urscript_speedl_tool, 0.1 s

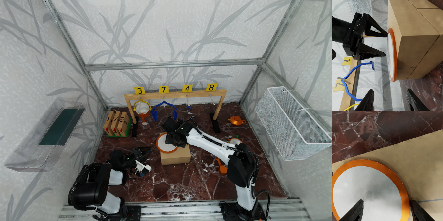R 26 748 395, -12 94 33, 96 19 -19, 63. L -121 750 341, 85 9 53, -8 100 -5, 47. Camera 869, -2 76 65, 100 3 0

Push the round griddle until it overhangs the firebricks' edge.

speedl(in_tool([0.028, 0.034, -0.115, 0.00, 0.00, 0.00]), a=5) # right
rq_move(76) # right
speedl(in_tool([0.000, 0.000, 0.000, 0.00, 0.00, 0.00]), a=5) # left
rq_move(122) # left
